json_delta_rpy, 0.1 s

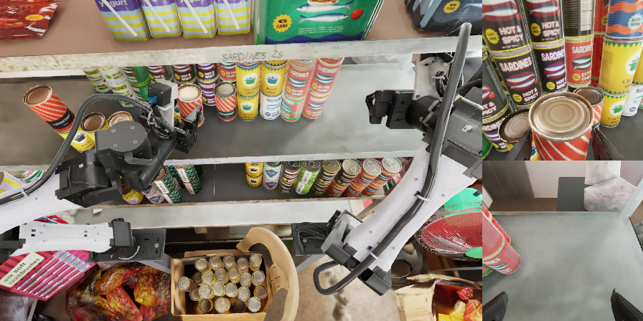R 191 -355 429, 83 1 -55, 0 -100 -3, 92. L 206 69 413, 91 -40 -10, -41 -91 -7, 52. Camera -165 -45 839, 48 1 -88, -3 -100 -2

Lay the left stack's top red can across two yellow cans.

{"left": {"position": {"x": -9.0, "y": 9.8, "z": 2.8}, "rotation": {"roll": 0.1, "pitch": 0.2, "yaw": -3.9}, "grip": 0.44}}
